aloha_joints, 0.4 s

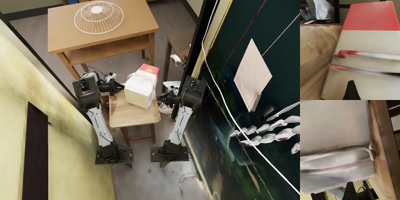R joints -23 133 72 -82 -76 -38, 321 -108 58, 20 97 -14, -29 -8 -95, 0. L joints 17 135 92 -70 71 20, 406 108 62, 16 -94 -30, 11 -28 95, 0. Camera -133 -47 913, 46 -1 -89, -3 -100 -1
[0.301, 2.358, 1.602, -1.219, 1.241, 0.356, 0.00, -0.394, 2.321, 1.254, -1.431, -1.329, -0.671, 0.00]

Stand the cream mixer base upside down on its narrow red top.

[0.248, 2.323, 1.522, -1.221, 1.243, 0.377, 0.00, -0.282, 2.361, 1.342, -1.503, -1.335, -0.647, 0.00]
